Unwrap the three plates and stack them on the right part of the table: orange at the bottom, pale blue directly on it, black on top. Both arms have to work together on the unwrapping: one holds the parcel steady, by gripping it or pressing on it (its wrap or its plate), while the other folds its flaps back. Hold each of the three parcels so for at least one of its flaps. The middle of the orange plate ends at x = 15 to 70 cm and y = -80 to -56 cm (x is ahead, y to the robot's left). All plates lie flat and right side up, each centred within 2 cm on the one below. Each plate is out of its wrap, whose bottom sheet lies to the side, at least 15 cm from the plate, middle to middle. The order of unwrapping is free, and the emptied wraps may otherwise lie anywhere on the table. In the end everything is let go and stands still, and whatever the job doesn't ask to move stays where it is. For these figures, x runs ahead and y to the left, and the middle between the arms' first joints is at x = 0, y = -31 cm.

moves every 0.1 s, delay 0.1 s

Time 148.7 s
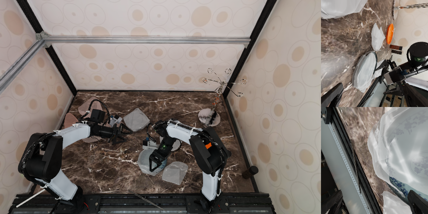C551 R498707319461576447540565564094 L463696353588548506547412505094

R503514494497499497500
R503512494497499497500
R502507497
R500503499
hold
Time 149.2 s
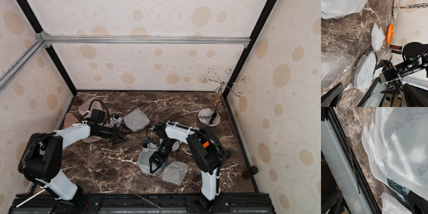C551 R499711317464575445541566563094 L463696353588548506547412505094

R494500491
R489500482
R490496483
R492489492
R494483500502503502500
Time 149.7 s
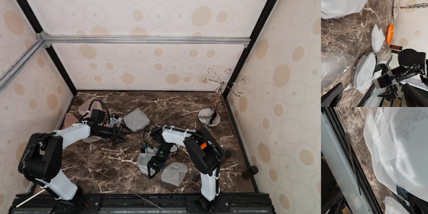C551 R497713312467575442540566563094 L463696353588548506547412505094

R495481500502503503500
R498484503501503502500
R500487506501502502500
R500491505
R498493503
